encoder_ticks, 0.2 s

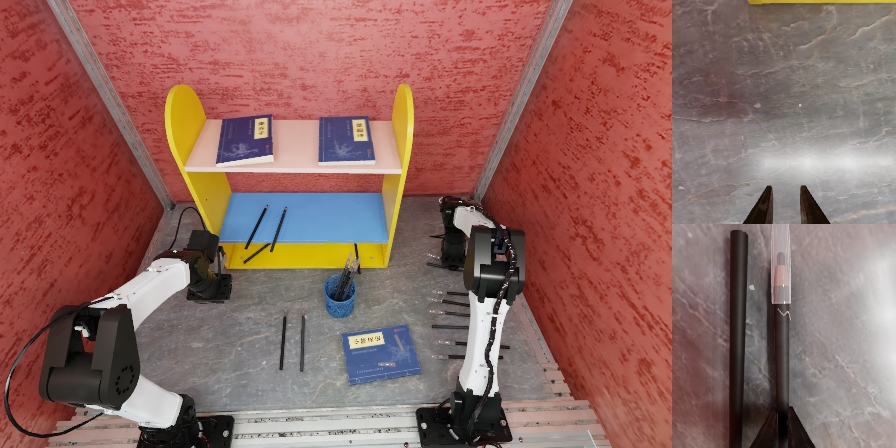R joints -8 133 101 -61 12 99, 423 -403 14, -5 -21 -98, -96 29 -1, 7. L joints -5 89 56 -44 -1 -5, 309 281 79, 23 0 -97, -1 -100 0, 19. Camera -125 -22 855, 66 -2 -75, -3 -100 0
1955,3556,3202,1359,2182,3172,7,1986,3057,2689,1547,2032,1993,19

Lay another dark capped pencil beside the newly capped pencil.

1972,3470,3195,1293,2176,3119,0,1986,3057,2689,1547,2032,1993,19
